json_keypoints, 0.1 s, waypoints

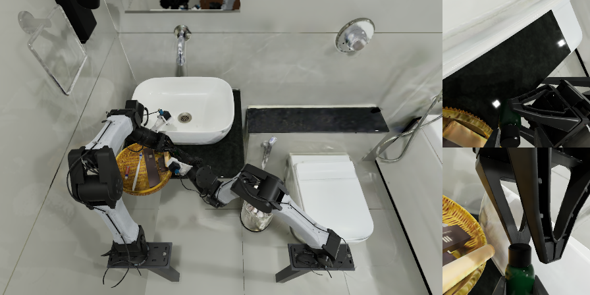R 360 205 97, 76 64 11, 47 -66 58, 22. L 361 226 138, 12 -60 -79, -52 -71 47, 31. Camera -151 20 905, 56 1 -83, 1 -100 -1
{"right": {"points": [269.0, 128.6, 84.8, 350.4, 219.3, 85.1, 370.5, 191.3, 109.8]}, "left": {"points": [345.7, 298.5, 232.1, 347.1, 207.6, 149.7, 374.1, 244.3, 125.7]}}

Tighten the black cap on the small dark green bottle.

{"right": {"points": [269.7, 128.1, 89.5, 352.8, 215.9, 95.6, 367.4, 195.4, 113.7]}, "left": {"points": [347.3, 298.2, 232.1, 347.2, 208.1, 148.8, 374.4, 245.0, 124.9]}}
